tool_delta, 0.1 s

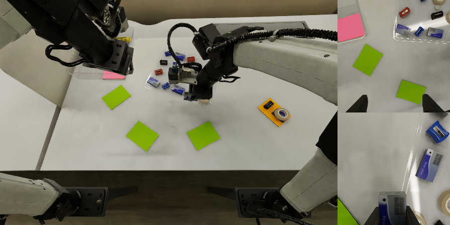R 69 465 283, -35 94 2, 15 4 99, 28. L -145 314 284, 10 94 32, 96 0 -28, 65. Camera 541, -2 91 42, 100 3 0

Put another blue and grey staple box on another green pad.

R492481482503507482489 L524529520500502502499
